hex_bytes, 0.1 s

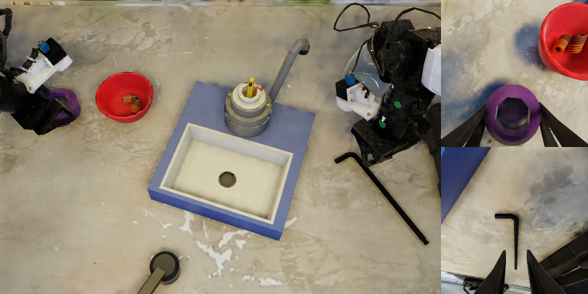R 264 636 329, 4 100 -7, 87 0 50, 31. L -305 670 453, 41 83 38, 71 -3 -71, 74. Camera 696, 0 88 48, 100 0 0

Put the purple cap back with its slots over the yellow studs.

800800800800800800A928E28D07BF83F81D7BEA89
